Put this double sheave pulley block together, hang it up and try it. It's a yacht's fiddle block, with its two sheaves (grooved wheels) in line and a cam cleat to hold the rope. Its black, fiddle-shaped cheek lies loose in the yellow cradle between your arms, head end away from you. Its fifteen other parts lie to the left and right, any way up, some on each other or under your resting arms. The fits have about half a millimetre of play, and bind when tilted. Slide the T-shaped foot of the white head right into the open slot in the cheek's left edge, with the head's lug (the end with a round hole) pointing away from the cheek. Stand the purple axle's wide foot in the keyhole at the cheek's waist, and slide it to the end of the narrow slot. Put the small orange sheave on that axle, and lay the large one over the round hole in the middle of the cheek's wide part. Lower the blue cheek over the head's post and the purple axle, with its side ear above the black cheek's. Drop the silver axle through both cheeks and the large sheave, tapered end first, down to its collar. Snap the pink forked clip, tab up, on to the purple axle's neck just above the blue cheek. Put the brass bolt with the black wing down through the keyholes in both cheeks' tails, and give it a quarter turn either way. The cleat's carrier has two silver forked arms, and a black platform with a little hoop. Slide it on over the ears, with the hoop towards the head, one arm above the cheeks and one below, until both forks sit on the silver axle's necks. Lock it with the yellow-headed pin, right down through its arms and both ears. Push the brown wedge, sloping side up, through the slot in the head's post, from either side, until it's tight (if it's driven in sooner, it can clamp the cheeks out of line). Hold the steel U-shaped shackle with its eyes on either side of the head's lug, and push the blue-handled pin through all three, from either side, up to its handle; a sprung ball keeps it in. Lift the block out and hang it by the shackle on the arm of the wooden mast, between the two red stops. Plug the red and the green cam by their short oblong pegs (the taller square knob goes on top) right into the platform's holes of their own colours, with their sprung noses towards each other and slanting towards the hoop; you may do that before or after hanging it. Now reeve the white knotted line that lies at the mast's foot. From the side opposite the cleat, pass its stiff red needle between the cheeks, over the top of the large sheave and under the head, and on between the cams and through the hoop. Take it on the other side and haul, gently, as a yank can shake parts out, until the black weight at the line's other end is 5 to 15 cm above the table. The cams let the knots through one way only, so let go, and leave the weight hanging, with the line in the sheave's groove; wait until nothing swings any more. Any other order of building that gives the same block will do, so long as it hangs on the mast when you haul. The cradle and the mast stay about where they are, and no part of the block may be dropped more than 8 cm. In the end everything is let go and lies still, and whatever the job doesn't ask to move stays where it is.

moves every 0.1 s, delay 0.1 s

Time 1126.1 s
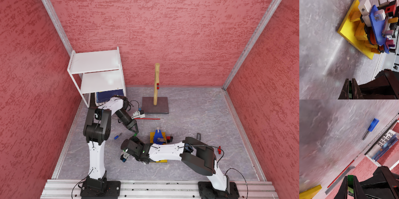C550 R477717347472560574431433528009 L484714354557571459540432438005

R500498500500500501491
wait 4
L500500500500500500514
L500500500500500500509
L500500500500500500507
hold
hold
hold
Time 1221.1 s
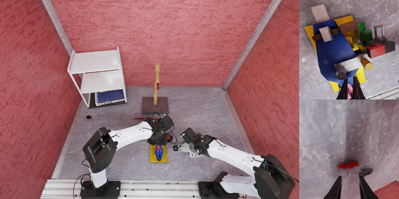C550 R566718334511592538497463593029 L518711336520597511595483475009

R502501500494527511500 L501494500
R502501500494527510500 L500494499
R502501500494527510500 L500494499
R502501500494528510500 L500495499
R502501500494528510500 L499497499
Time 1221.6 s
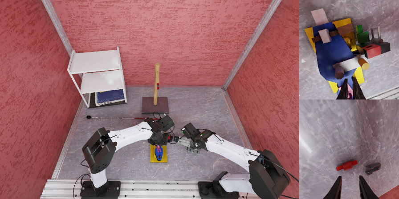C550 R567718336511595530534468588029 L519709336522597513595482474009

R502500500494528510500
R502500500494528509500
R502500500494528509500
R502501500494528509500
R502501499494528509500
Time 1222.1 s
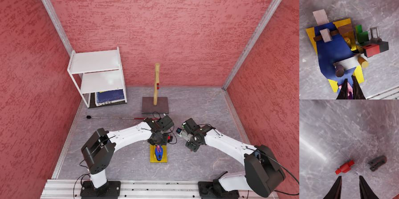C550 R567718338510597523564476573029 L519709336522597514595482474009

R502501499494528508500
R501501500493528508500
R502500500493529508500
R502500500493529508500
R502500499494529507500
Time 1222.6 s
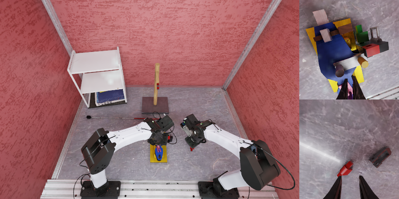C550 R568718341508599515587486548029 L519709336522597514595482474009

R501500499493528507500
R502500499493528507500
R502500499493529506500
R502500499493529506500
R502500499493529506500
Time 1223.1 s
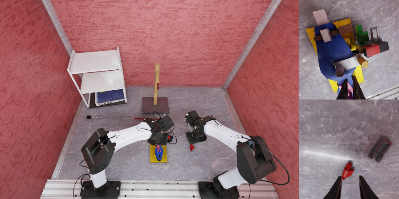C550 R569718342505599509598493520029 L519709336522597514595482474009

R502500499492529506500
R502500499492529505500
R501500497493521504500
R501501495495513503500
R501500494496507502500
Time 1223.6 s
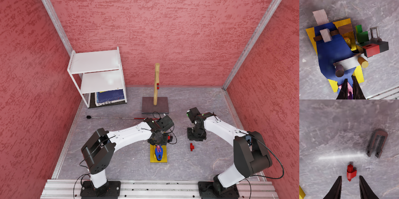C550 R569718344501600503599499488029 L519709336522597514595482474009

R501500495497504501500
R501500495497503501500
R501500495497502501500
R501500496497501501500
R501500497
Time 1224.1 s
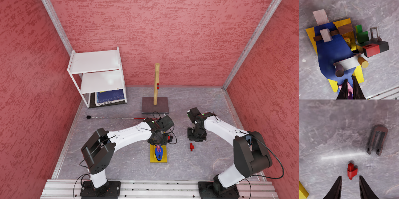C550 R569718343500600501599500485029 L519709336522597514595482474009

hold
hold
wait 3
R499509499
R498516497
R498517497
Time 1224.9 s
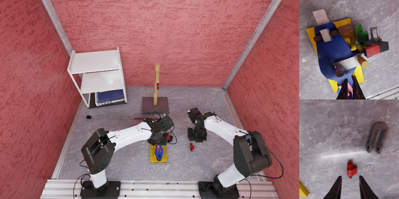C550 R569719343499600500599500485029 L519709336522597514595482474009

R499519496
R500518497
R499515498
R499514498
R499513499
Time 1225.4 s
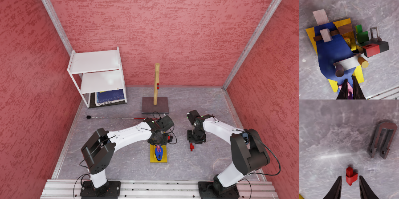C550 R570724342500600499599500484029 L519709336522597514595482474009

R499514497
R500514496
R500514497
R499514497
R499512497
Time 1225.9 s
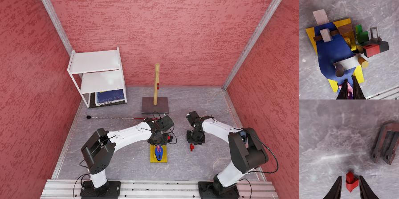C550 R570727342500600499599500484029 L519709336522597514595482474009

R500509497
R500506497
R500506496
R500506495
R500506495
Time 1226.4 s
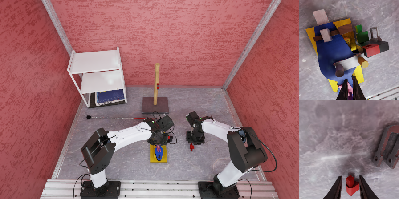C550 R570728342499600500599501484029 L519709336522597514595482474009

R500504496
R499502499
hold
R500500500500500500477
R500500499500500499477
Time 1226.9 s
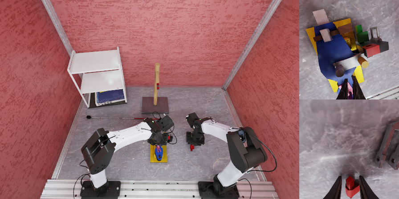C550 R569729342499600500599501484018 L519709336522597514595482474009

R500500499500500499489
R500500499500500499494
R501500500500500500494
R502500500500500499494
hold
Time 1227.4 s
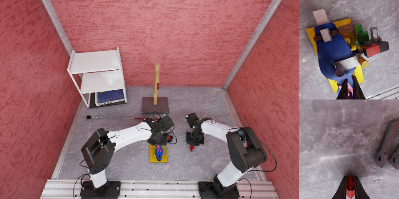C550 R569729341500600500599500484013 L519709336522597514595482474009

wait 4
R502486500 L500504503
R503472500500501500490 L499508505500500501500
R493461505500501505490 L499509505
R481452513503500512490 L500510504
R479461512502499512490 L501510503
R472469510501498517490 L501511503
R465475510500497521490 L501511503500500501500
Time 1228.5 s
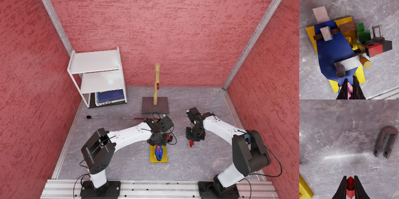C550 R566719344495600501599506484013 L518710336521597513595483475009

R468479510500497519490 L501510504
R463478514502496522490 L500510503499500502500
R458478515502494524490 L499512503
R463481514502495521490 L498512502499500503500
R459478518503493523490 L497514501498500503500
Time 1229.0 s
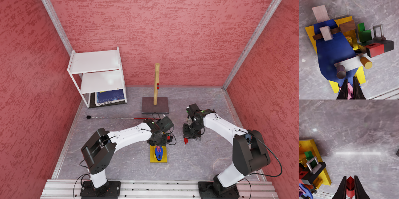C550 R556713347475597500596525486013 L518711335521597513595483475009

R455475521504493525490 L497515501498500504500
R461477520504493522490 L497514500498500504500
R459475521505493524490 L497514501498500504500
R455474521505491526490 L497513501498500503500
R462476518505492522490 L497513501498500503500
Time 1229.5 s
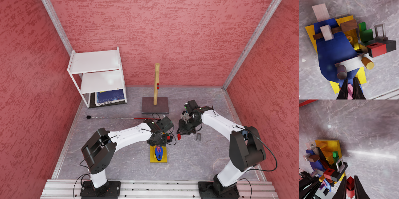C550 R545709352455589499589544490013 L518711335521597513595483475009

R462476518506492522490 L498513500498500503500
R461474517506491522490 L498513500498500503500
R461481518506491522490 L498511500498500503500
R463488518506491521490 L498508499
R472498513506492517490 L498507499
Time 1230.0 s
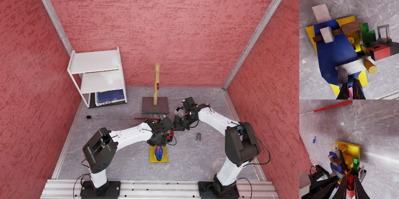C550 R534707357438578497578562496013 L518713336519597513596484475009

R479501510506494513490 L498507499
R484502507506495511490 L498507499
R488500504505495509490 L498507499
R489501503504496508490 L498507499
R490501503503496507490 L498507499
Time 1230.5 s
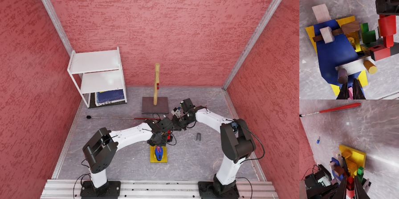C550 R532711359433575498575567499013 L518713336519597513596484475009

R490502502503496507490 L498507499
R491503502503496506490 L498507499
R491503501503496506490 L498507499
R491502502503496506490 L498507499
R491500502503496506490 L498507499
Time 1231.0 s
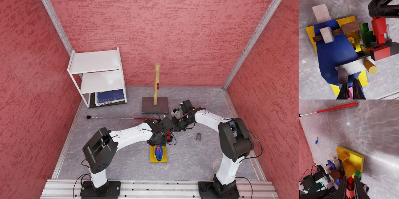C550 R531714359433574498574567499013 L518713336519597513596484475009

R491497502503496506490 L498507499
R491495501503496506490 L498507499
R491494501503496506490 L498507499
R491494500502496506490 L498507499
R491494500502496506490 L498507499
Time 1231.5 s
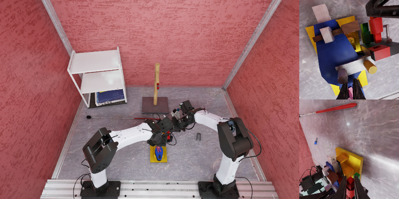C550 R531715360433574498574567500013 L518713336519597513596484475009

R493495500502497505490 L498507499
R495496501501498504490 L498507499
R497497501 L498507499
L498507499
L498507499
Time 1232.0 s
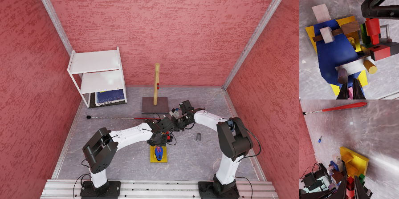C550 R529714360429570497570571503013 L518713336519597513596484475009

L498507499
L498507499
L498507499
R501500501500501499490 L498507499
R501500500500502498490 L498507499
R502500500499503498490 L498507499
R502500500499503497490 L498507499
R502500499499504497490 L498507499
R503500499499504496490 L498507499
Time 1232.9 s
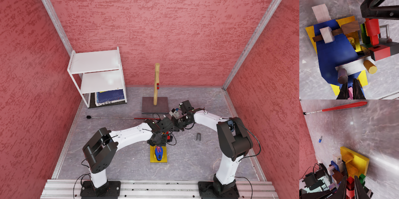C550 R529714359429571497571571502013 L518713336519597513596484475009

R503500499499505496490 L498507499
R504500499499505496490 L498507499
R503499499500504497490 L498507499
R503497499501503498490 L498507499
R502496500501502498490 L498507499
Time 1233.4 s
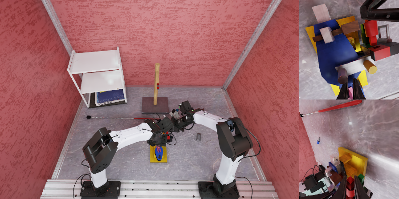C550 R529715359431572498572569499013 L518713336519597513596484475009

R503496500501502498490 L498507499
R502495500 L498507499
R502496499 L498507499
R501498499 L498507499
R501501498 L498507499
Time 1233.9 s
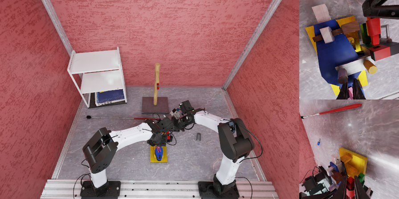C550 R530713360432573500573568499013 L518713336519597513596484475009

R500502498 L498507499
R500502498 L498507499
R500501498 L498507499
L498507499
L498507499
L498507499
L498507499
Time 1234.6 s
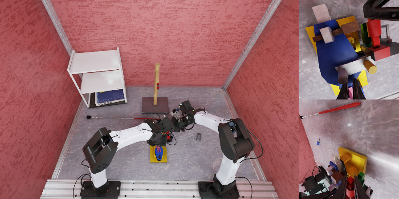C550 R530714359432573500573568498013 L518713336519597513596484475009

R500501499 L498507499
R500501498 L498507499
R500500498 L498507499
R500499498 L498507499
R499498497 L498507499
R499499495 L498507499
R500499494 L498507499
